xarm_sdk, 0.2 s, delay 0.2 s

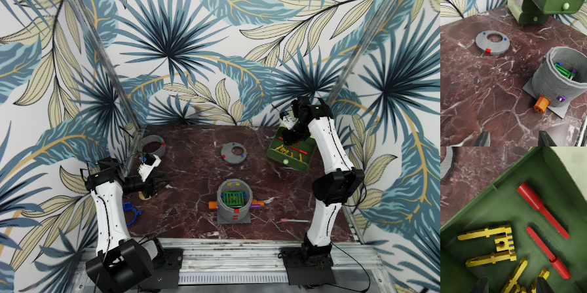R 433 -273 243, 27 -4 -96, 33 -93 13, 39. L 239 266 253, 45 -74 -50, -78 -60 19, 40. Camera -99 68 890, 61 -2 -79, -1 -100 2
right.set_servo_cartesian([432.9, -272.5, 243.4, 172.4, -14.1, 21.5])
right.set_gripper_position(372)
left.set_servo_cartesian([238.6, 265.7, 253.4, 158.7, -57.8, -34.0])
left.set_gripper_position(378)

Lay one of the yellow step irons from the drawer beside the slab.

right.set_servo_cartesian([436.6, -270.9, 215.9, 177.4, -11.2, 29.3])
right.set_gripper_position(382)
left.set_servo_cartesian([238.6, 265.5, 253.7, 158.5, -57.8, -33.8])
left.set_gripper_position(380)
